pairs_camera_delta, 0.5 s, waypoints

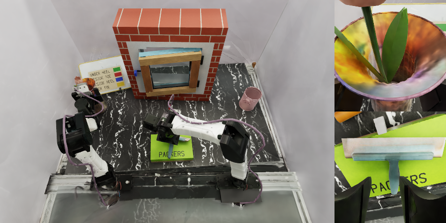R 10 139 920, 12 18 98, 97 18 -15, 46. L -427 -107 1037, -27 -81 52, 96 -25 11, 72. Camera 964, -4 -52 -85

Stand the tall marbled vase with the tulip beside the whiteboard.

R: position x=+0 y=+0 z=+0 | L: position x=-5 y=+3 z=-3 rotation rx=+0.5 ry=-1.1 rz=-1.7 grip=+17
